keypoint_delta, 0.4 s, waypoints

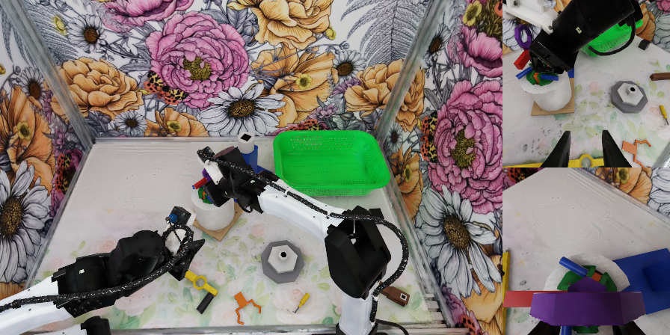R -106 698 526, -52 67 53, 72 0 70, 46. L -128 644 331, 54 49 69, 80 -2 -61, 30. Camera 876, 0 76 65, 100 0 0

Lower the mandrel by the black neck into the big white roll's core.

R512488488501505493507505499 L500500500503499497496500503
